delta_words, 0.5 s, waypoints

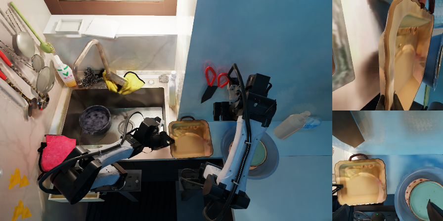R 247 614 355, 0 89 47, 100 -1 2, 92. L 48 852 327, 78 59 19, 60 -80 -2, 8. Camera 1134, 2 86 51, 100 -3 0

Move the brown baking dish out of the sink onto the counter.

R right 0 L right 5 down 20 near 7 tipnear 3 cw 4 tipright 5 close 8
